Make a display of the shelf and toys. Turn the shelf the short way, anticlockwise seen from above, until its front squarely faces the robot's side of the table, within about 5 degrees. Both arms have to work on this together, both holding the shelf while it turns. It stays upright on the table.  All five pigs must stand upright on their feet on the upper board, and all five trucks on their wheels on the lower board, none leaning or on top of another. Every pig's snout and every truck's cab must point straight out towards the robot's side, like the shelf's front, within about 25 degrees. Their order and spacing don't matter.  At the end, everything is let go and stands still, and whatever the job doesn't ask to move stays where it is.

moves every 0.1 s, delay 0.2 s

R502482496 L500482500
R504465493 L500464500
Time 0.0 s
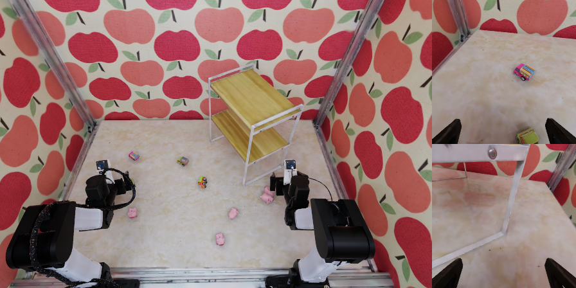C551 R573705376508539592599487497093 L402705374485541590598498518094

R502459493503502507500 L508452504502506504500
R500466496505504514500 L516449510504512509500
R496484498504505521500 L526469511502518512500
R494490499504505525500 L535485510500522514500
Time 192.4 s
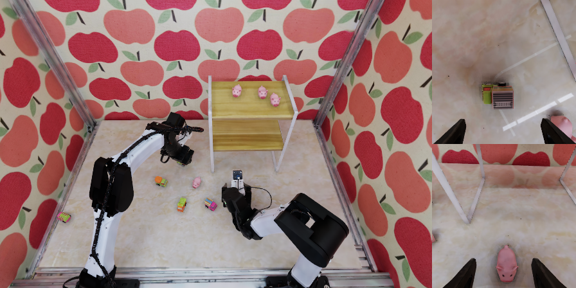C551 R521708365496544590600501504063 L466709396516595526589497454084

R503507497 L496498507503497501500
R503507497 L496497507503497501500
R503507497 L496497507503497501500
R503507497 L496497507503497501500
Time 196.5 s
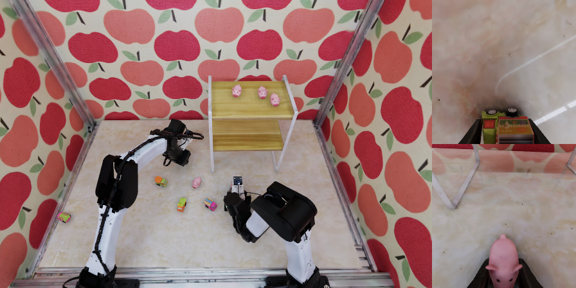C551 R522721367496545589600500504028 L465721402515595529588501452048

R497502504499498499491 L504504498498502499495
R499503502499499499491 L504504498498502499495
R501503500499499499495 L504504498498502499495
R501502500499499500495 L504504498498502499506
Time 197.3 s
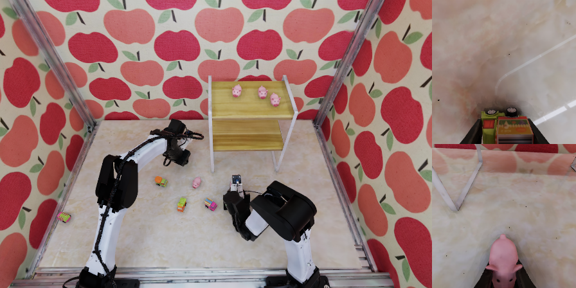C551 R521721368495545589600500506022 L465721402515595529587501452047

R502458501 L503472493499512499500
R502449502 L503468489500515499500
R504453502500501499500 L503468486500517499500
R507460500498501498500 L506466482502519499500
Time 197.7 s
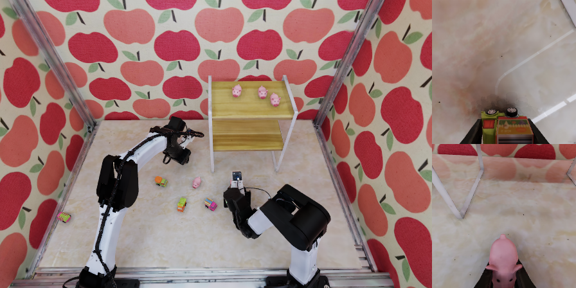C551 R521713368494544589600501506022 L466718401517595525584499445047

R509463499496501497500 L508462480504519498500
R511461499496501497500 L509460477505519497500
R508472499497501498500 L507465482504514497500
R508472498497500498500 L508472481504515498500
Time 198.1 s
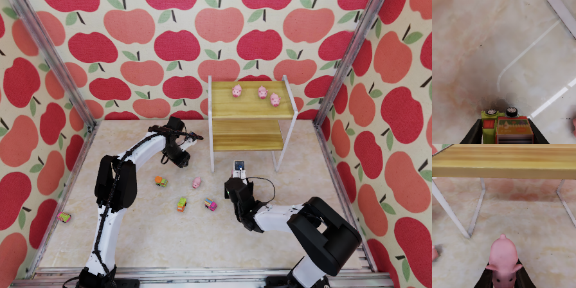C551 R522698370495543590600502505022 L466716396520596519574498432047

R508472498496500497500 L510478477503516498500
R509460499498501498500 L511479471502518498500
R506464500 L512476479504514497500
R507465499 L513474481505515497500
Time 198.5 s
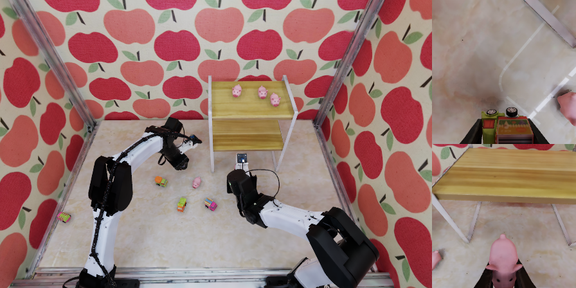C551 R524687370497545589600500504022 L467714389523596515562497422047

R510467499 L512476478505516497500
R511458500 L513478474504518497500
R507463500 L511479480504514496500
R507463498 L512478481504515496500
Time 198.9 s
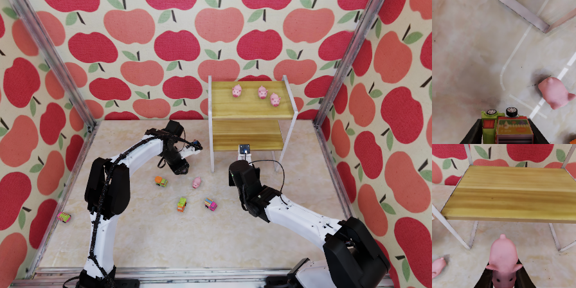C551 R526678371498545589600499503022 L468713384525596512553497415047

R507465497498500499500 L511479479504516496500
R509457499 L513479474504518496500
R507463498 L512479479504514496500
R509463497 L512479479504515496500
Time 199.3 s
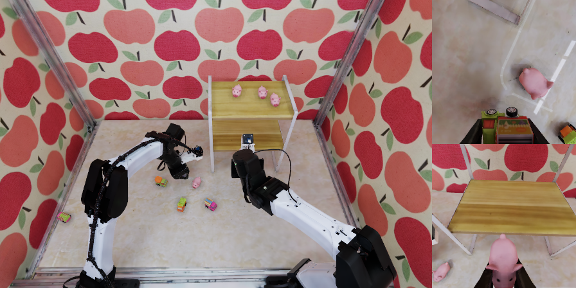C551 R527667372498546589600499502022 L470713378527596508541496409047

R509464496499500499500 L511480477504516496500
R510455498 L511481472503518496500
R508463498 L511481478503514496500
R508467497499501500500 L511481478503514496500
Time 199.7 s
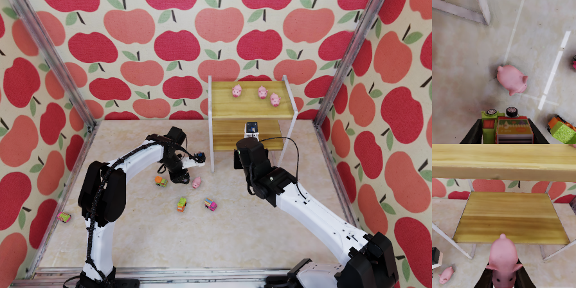C551 R529655373499545589600500502022 L472712372529596504528496404047

R509469497 L510482474503515497500
R509458499 L510483469502518497500
R507469499 L509482475502514497500
R507473500 L509483475502515496500
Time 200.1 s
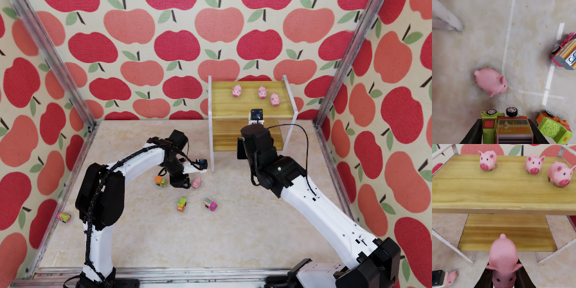C551 R531643374499544590600500501022 L474711367530596501515497401047

R508476503496500498500 L508484472501515497500
R509465507497500498500 L509485467501518497500
R509467517 L511484465501520497500
R508478526499500499500 L510484463500521496500
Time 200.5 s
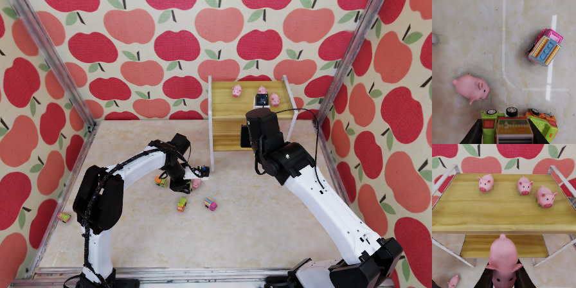C551 R533632376500545590600500499022 L476711361530595497501497400047

R507491531 L508484465500519497500
R503504535497499499500 L508485462500521497500
R501508536 L509485458500523497500
R499504526 L508485464500519497500
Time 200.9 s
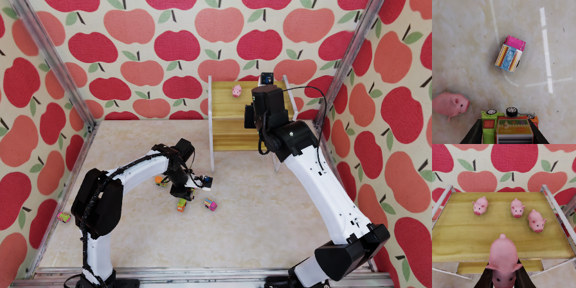C551 R536625387503545589600500497022 L479710352529595491480497402047

R499501525 L508486462499520497500
R498495526504498502500 L507486460499522497500
R499489520505499502500 L508487453499525497500
R498488513505499502500 L509486450498527497500
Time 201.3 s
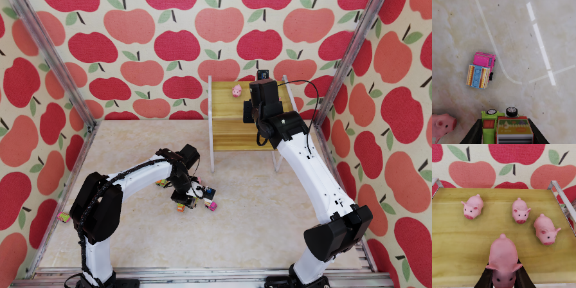C551 R536630395503550587600498498022 L482710345528595487463498407047

R497487505505499502500 L509486449498528497500
R498484502505499502500 L507487450498528498500
R498485502505499502500 L505490449498527498500
R498485502505499502500 L504490450498527498500
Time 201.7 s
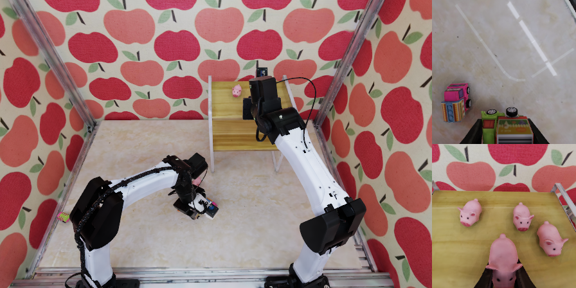C551 R536631398503550587600498498022 L486709333524595480440498420047

R498487502505500502500 L501490463498519498500
R498488502505500502500 L500492467498517498500
R498488502505500502500 L499495470498515499500
R498488502505500502500 L499497469497514499500
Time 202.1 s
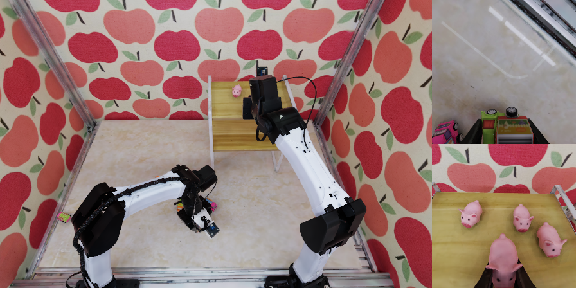C551 R536631398503549587600498498022 L489709322518595474421498438047

R499488502504500502500 L499495473498512499500
R499488502504500502500 L497499480498507499500
R499489501504500502500 L495501485498504499500
R499490501504500502500 L496502488498502499500
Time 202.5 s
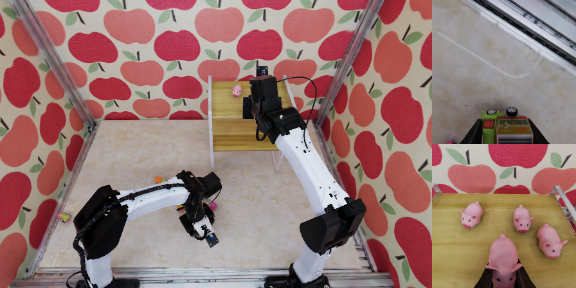C551 R536630399502549587600498498022 L490711316515595472415498448047

R499491501504500501500 L498501490
R499491501503500501500 L499502490
R499492501503500501500 L498504490
R499492500 L497504489
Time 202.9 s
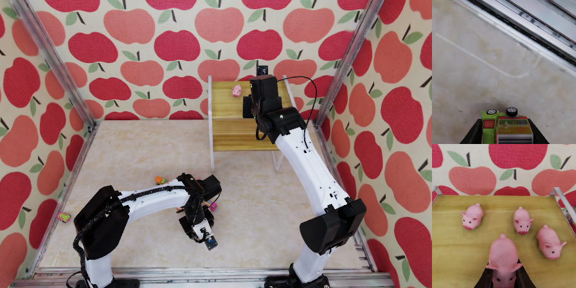C551 R536630399502548588600499498022 L490713316515595472414498449047

R499492500 L498501490
R499492500 L498500490497501499500
R499492500 L497499490497501500500
R499493500 L497498489497501500500
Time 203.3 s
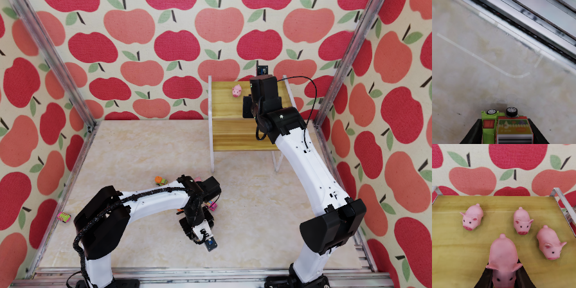C551 R536629399502548588600499498022 L490714316516595473414499449047

R500493500 L496498489497501500500
R500494500 L496498489497501500500
R500494500 L496498489497501500500
R500495499 L496498489497501500500
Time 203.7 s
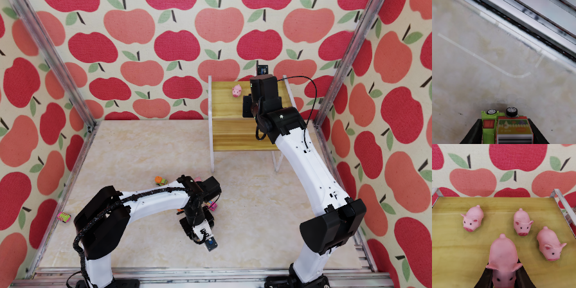C551 R536629399502547588600499498022 L490715316516595473414500449047

R500495499 L496497489497501500500
R500495499 L496497489497501500500
R500495499 L496497489497501500500
R501495499 L496497489497501500500
R501495499 L496497489497501500500
R501495499 L497497489497501500500
R500495499 L497496489497501500500
R500495499 L497496490497501500500
R501495499 L498495491
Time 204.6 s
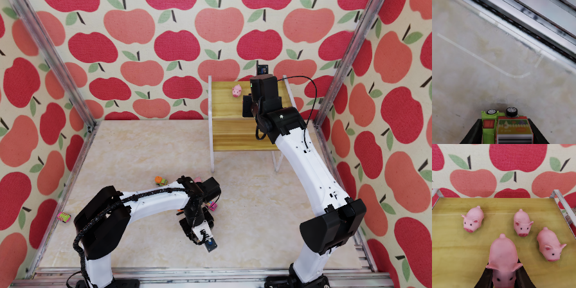C551 R536629399502547588600499498022 L490715315516595472414499449047

R501495499 L498495492
R501496499 L497495492
R500495499 L497495492
R500496499 L497495492
R500496499 L497495492
R501496499 L497495492
R501496499 L497495492
R501496499 L498496494
R501496499 L499496496
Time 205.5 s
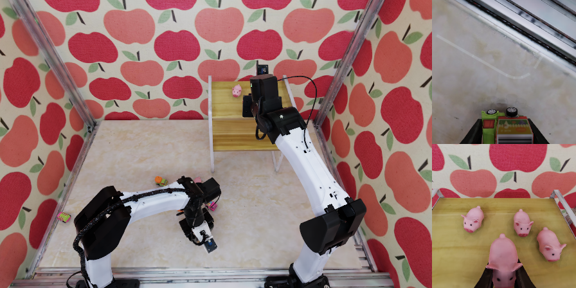C551 R536629399502547588600499498022 L490715314515594471414498449047

R501496499 L500496498
R501496499 L499496499
R500496499 L499496499
R500496499 L500496499
R500496499 L500496499
R501496499 L500496499
R501496499 L500496499
R501496499 L500496499
R500496499 L500497499
R500496499 L500497500
